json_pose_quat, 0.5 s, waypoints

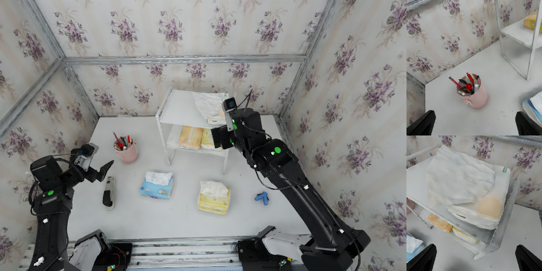R 316 -154 378, 85 22 -48, 29 -95 9, 93. L 293 321 242, 88 -36 -32, -45 -83 -32, 93. Camera -133 -61 870, 64 -2 -77, -2 -100 1
{"right": {"position": [0.316, -0.154, 0.378], "rotation": [0.038, -0.846, -0.150, -0.511], "gripper": 0.093}, "left": {"position": [0.293, 0.321, 0.242], "rotation": [0.014, 0.758, -0.289, 0.584], "gripper": 0.093}}

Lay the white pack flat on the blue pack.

{"right": {"position": [0.356, -0.133, 0.375], "rotation": [0.018, -0.852, -0.118, -0.510]}, "left": {"position": [0.293, 0.320, 0.242], "rotation": [0.015, 0.759, -0.289, 0.583]}}
